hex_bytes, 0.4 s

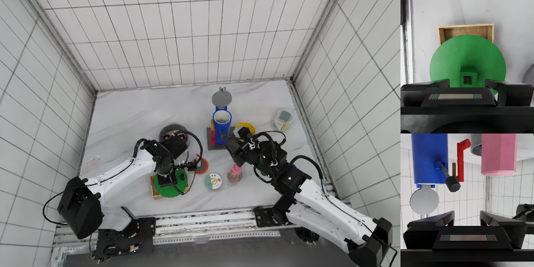R 95 689 368, -67 26 70, -72 0 -69, 41. L -142 834 279, 1 100 1, -21 -1 98, 56. Camera 933, -2 86 50, 100 2 0

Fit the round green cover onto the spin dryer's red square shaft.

8008008008008008009188177EF88881281D7F1689
